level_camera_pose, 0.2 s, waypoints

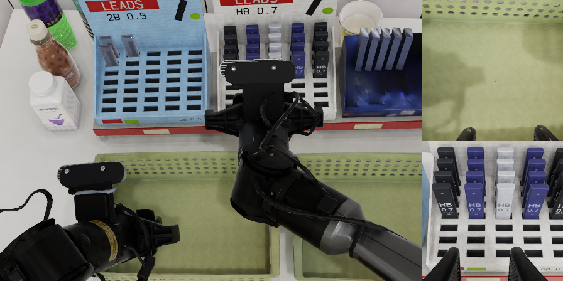R 4 657 398, 2 58 82, 100 0 -3, 25. L -159 693 230, 20 88 43, 98 -20 -5, 30. Camera 879, -9 89 45, 99 10 0
R501664350502558582600500497025 L460673308520588543598480495030

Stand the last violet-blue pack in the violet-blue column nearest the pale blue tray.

R502664349503559581600500497025
